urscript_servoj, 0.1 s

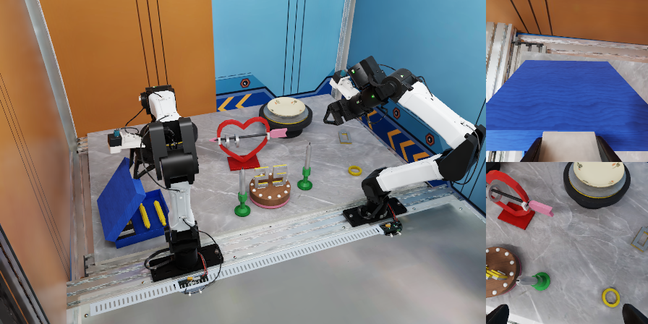R joints 27 42 66 -69 8 9, 185 -236 267, 67 19 -72, 26 -97 -1, 94. L joints -3 79 73 -88 -34 -100, 212 390 194, -2 57 -82, 100 8 3, 45. Camera -760 404 920, 75 -26 -60, -33 -94 0
servoj([0.4776, 0.7362, 1.1575, -1.2115, 0.1404, 0.1641]) # right
rq_move(0) # right
servoj([-0.0589, 1.3784, 1.2816, -1.5325, -0.6020, -1.7382]) # left
rq_move(134) # left

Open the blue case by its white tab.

servoj([0.0547, 1.3355, 1.3088, -1.4868, -0.7329, -1.5494]) # left
rq_move(145) # left
